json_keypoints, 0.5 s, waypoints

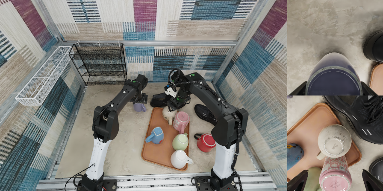R 387 -146 161, 9 8 -99, 59 -81 -1, 92. L 481 87 94, 31 -3 -95, -15 -99 -1, 82. Camera -46 55 799, 63 -1 -77, -3 -100 -1
{"right": {"points": [375.4, -156.1, 279.6, 353.5, -100.9, 161.2, 419.7, -191.0, 159.8]}, "left": {"points": [444.1, 90.9, 207.9, 473.9, 36.4, 93.3, 488.9, 137.4, 94.6]}}

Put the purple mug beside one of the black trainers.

{"right": {"points": [388.2, -144.0, 258.3, 366.4, -88.9, 139.8, 438.8, -174.8, 139.8]}, "left": {"points": [437.4, 91.7, 200.4, 467.1, 53.8, 86.3, 477.7, 113.6, 85.4]}}
